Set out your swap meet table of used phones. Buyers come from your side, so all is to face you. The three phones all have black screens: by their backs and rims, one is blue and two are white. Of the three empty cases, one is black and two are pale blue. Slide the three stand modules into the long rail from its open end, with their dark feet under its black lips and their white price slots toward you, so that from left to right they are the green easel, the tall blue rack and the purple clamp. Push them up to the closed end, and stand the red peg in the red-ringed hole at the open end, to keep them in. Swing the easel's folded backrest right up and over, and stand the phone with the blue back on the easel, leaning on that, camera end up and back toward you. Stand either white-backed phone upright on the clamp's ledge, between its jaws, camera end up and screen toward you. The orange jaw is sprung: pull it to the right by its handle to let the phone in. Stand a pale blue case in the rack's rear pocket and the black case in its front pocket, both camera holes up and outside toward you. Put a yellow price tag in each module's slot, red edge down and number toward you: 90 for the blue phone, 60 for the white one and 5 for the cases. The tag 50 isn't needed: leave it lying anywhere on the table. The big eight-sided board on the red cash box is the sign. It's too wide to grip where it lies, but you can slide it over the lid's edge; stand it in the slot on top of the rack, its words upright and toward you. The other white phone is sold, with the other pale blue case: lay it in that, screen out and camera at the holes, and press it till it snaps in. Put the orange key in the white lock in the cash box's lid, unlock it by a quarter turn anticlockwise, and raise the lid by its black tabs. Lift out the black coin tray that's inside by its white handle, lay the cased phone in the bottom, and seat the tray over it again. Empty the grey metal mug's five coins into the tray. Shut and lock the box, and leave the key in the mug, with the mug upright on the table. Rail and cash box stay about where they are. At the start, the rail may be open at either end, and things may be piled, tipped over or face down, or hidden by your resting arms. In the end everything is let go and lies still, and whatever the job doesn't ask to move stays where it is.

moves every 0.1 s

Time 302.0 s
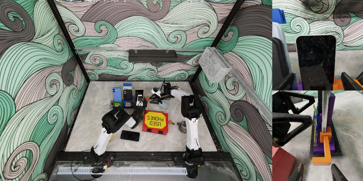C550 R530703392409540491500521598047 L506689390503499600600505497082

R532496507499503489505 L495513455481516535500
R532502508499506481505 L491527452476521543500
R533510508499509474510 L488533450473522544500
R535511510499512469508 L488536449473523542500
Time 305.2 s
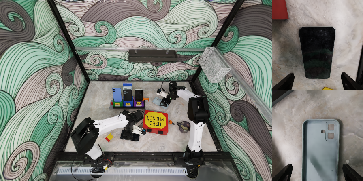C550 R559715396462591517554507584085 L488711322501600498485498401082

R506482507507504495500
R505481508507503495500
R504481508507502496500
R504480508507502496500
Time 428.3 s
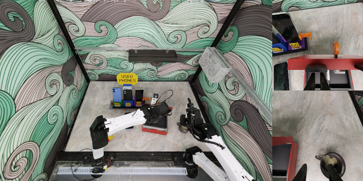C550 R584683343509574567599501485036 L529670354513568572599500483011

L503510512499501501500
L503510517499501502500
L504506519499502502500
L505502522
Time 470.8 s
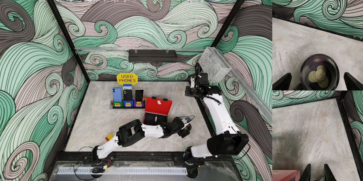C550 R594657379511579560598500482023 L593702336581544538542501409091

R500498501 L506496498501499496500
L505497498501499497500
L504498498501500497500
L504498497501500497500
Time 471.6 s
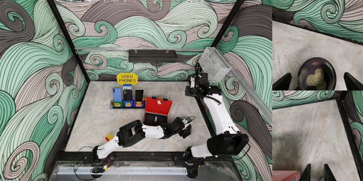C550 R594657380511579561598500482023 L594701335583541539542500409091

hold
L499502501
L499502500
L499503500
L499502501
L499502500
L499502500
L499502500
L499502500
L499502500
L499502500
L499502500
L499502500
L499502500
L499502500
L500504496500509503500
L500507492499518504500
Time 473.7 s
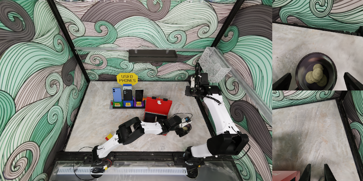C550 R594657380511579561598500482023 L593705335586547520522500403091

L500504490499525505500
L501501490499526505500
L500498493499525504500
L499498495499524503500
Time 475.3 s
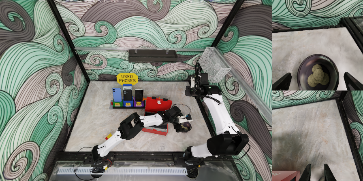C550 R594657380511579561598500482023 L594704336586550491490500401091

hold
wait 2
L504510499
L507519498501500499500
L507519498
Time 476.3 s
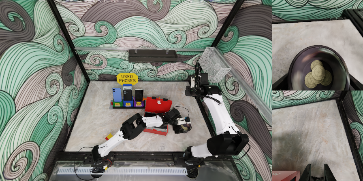C550 R594657380511579561598500482023 L595714336585552490489499401091

L507502500502499497500
L507501499502499497500
L507501499502499497500
L507502499501499497500
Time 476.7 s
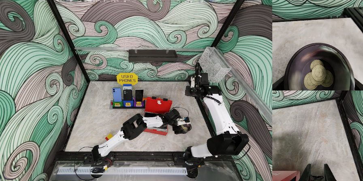C550 R594657380511579561598500482023 L595716336585552490489499401091

L507505499
L507504499
L507500499
L507496499
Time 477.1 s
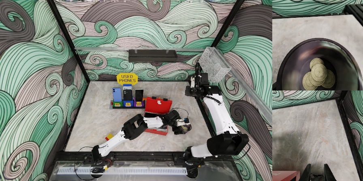C550 R594657380511579561598500482023 L595719336585552490489499401091

L506494498501499497500
L506494498501499497500
L506495498
L505496499
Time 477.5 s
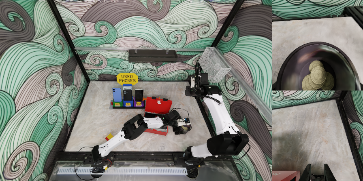C550 R594657380511579561598500482023 L597718336586551490489499401091

L503497500
L501499502
L500501503
L499501502
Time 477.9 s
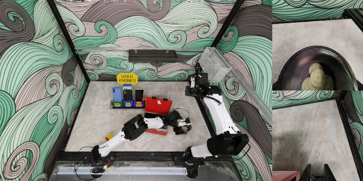C550 R594657380511579561598500482023 L597717336586550491490500401091

L499502502
L499502501
hold
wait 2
L499501500500500501460
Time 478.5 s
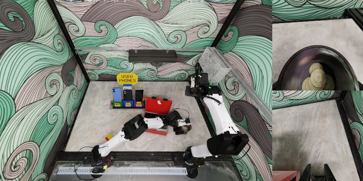C550 R594657380511579561598500482023 L597717336586550491490500401084

L499501500500500501460
L499501500500500501460
L499501500500500501460
L500501500500500501460
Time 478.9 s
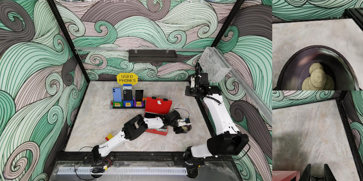C550 R594657380511579561598500482023 L597717336586550491490500401077

hold
hold
hold
hold
L497492498499500503490
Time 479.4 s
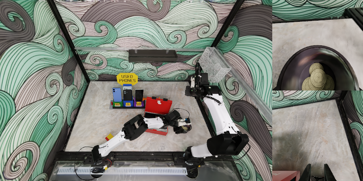C550 R594657380511579561598500482023 L597717336586550491490500400077

L495483497498500505490
L497466499498499504490
L500450501499498501490
L498433505499492497490
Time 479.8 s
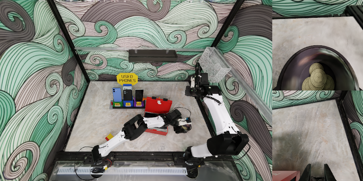C550 R594657380511579561598500482023 L596717336582556491492497400077

L497417509499487492490
L490413509497480489490
L484414508496475487490
L475428505493471488490
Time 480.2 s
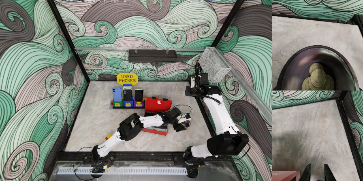C550 R594657380511579561598500482023 L590706338581558505512492401077

L471438505491468489490
L465447504490466491490
L462450505489464492490
L461450504490464491490
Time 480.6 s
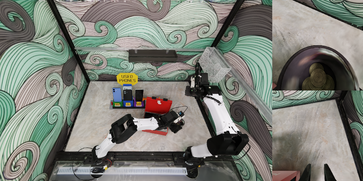C550 R594657380511579561598500482023 L578702338574563524543483412077

L459453504490463492490
L457459502490463493490
L455466501489463495490
L453473501489463496490
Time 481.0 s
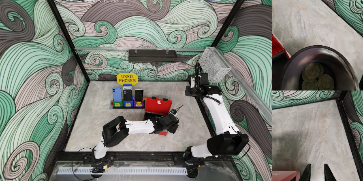C550 R594657380511579561598500482023 L566697337563567540570474433077

L452477500489463497490
L451480500489463498490
L450482499489463498490
L450484498489463499490
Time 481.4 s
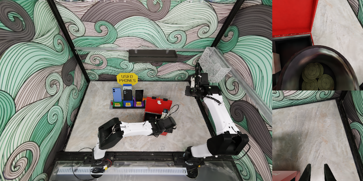C550 R594657380511579561598500482023 L553697336545574550588470464077

L450485498490463499490
L454484498491464499490
L458479498492465498490
L466475500494469496490
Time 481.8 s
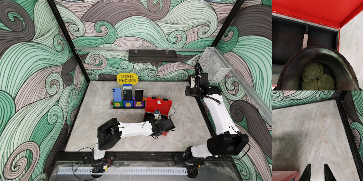C550 R594657380511579561598500482023 L542698334525582552596471498077

L471475502496473496490
L480477503499481496490
L487477504501488496490
L491480504502492496490
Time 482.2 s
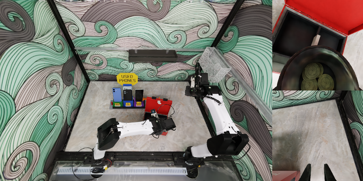C550 R594657380511579561598500482023 L539696334519584551594469515077

L492482504503495497490
L493482504503497498490
L493482503504497498490
L493482503504498498490
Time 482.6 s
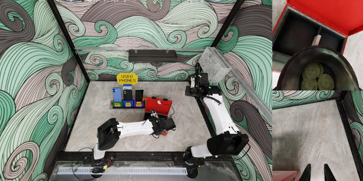C550 R594657380511579561598500482023 L539696334519584551593469517077

L494482503504498498490
L494483504503498499490
L495486502503499499490
L497491501
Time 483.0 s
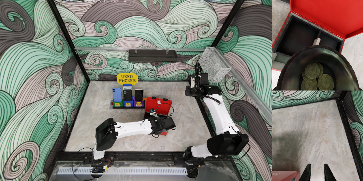C550 R594657380511579561598500482023 L537692335519582554593467517077

L499497501
hold
L500503500
L501503499
L501502499
L500502500
L500502500
L500502500
L501502499
L500502500
L500502500
L500502500
L501502499
L500502500
L500502500
hold
L506502495491501493490
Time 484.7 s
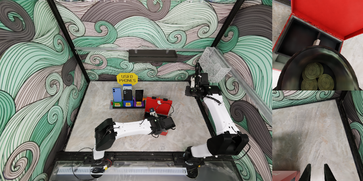C550 R594657379511579561598500482023 L537691335519582554593467517077

L512501491483503486490
L513500489479503481490
L511496491478502479490
L508493491478502478490
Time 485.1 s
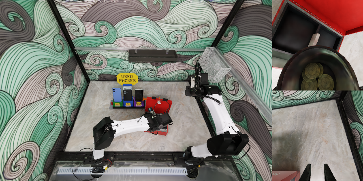C550 R594657379511579561598500482023 L538693334529587540588459523077

L509491491478502478490
L509491492479502478490
L509492492480503479490
L508493493481503480490
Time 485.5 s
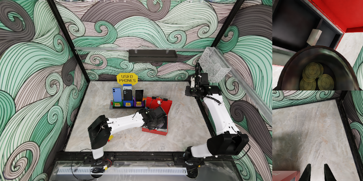C550 R594657379511579561598500482023 L538693335542587524582452532077

L508492493482503480490
L508491494483503480490
L508490494483503480490
L509488494483503480490
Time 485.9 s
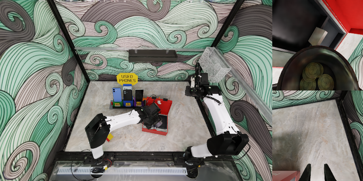C550 R594657379511579561598500482023 L536695336551585512575448541077

L509487494484503480490
L508487493484504480490
L507488493484504480490
L506487493484504481490
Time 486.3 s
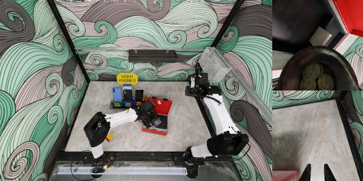C550 R594657379511579561598500482023 L535696337560580502569446549077

L506487494485504482490
L506486493486504483490
L506487493487504484490
L505488492487504485490
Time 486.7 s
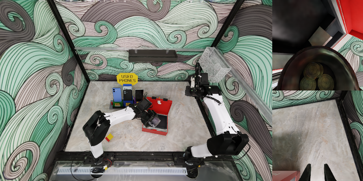C550 R594657379511579561598500482023 L535696339568574495563445555077

L505488492487504486490
L505488492487504486490
L505489492487504486490
L504490491487504486490
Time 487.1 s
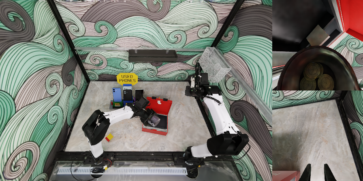C550 R594657379511579561598500482023 L534694340573568491559445559077

L504491491486505486490
L503491492486505486490
L503490492486505486490
L503492492485505486490
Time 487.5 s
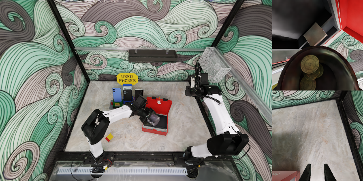C550 R594657379511579561598500482023 L533692341578561486554445563077

L503494491485506487490
L502495491485506487490
L501495492485506487490
L500497492486505489490
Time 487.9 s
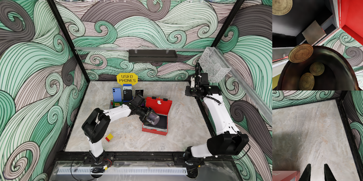C550 R594657379511579561598500482023 L533691342582554482550446568077

L499500493487504491490
L500500491489504493490
L501501489490505494490
L501500489491505494490
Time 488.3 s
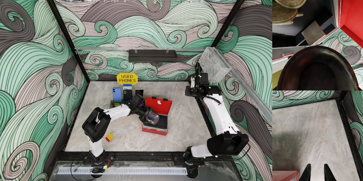C550 R594657379511579561598500482023 L533691343584551481548447570077

L501500489492505494490
L501500489492505495490
L501501489493505495490
L501500490493504496490
